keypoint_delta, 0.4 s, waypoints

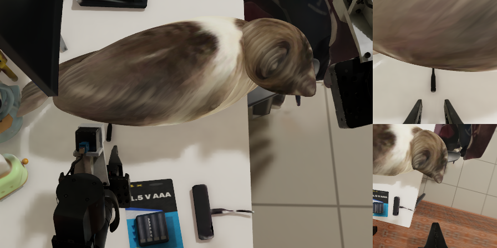R 188 463 233, -9 92 37, 97 0 23, 0. L -134 699 239, 2 47 88, 100 1 -2, 30. Camera 727, 0 92 38, 100 0 0

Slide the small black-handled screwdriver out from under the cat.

R500500500 L501522530495496503504496502
